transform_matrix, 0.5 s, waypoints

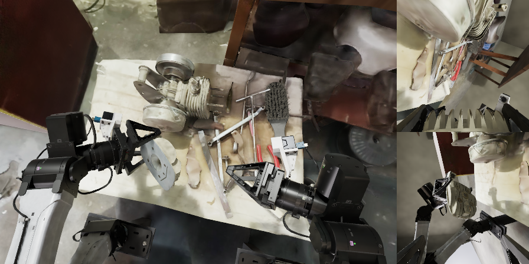R 212 -52 256, 17 93 -33, -6 -32 -94, 95. L 253 160 190, 49 -72 -49, 47 -26 84, 94. Camera 146 17 751, 28 6 -96, 21 -98 0
right matrix: 0.983 -0.063 0.174 0.212 -0.185 -0.325 0.927 -0.052 -0.002 -0.944 -0.331 0.256; gripper: 0.095
left matrix: 0.739 0.467 0.486 0.253 0.641 -0.262 -0.722 0.160 -0.210 0.845 -0.493 0.190; gripper: 0.094

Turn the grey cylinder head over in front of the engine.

right matrix: 0.955 -0.268 0.129 0.211 -0.163 -0.108 0.981 -0.042 -0.249 -0.957 -0.147 0.269
left matrix: 0.865 0.331 0.377 0.291 0.411 -0.039 -0.911 0.102 -0.287 0.943 -0.170 0.237; gripper: 0.053
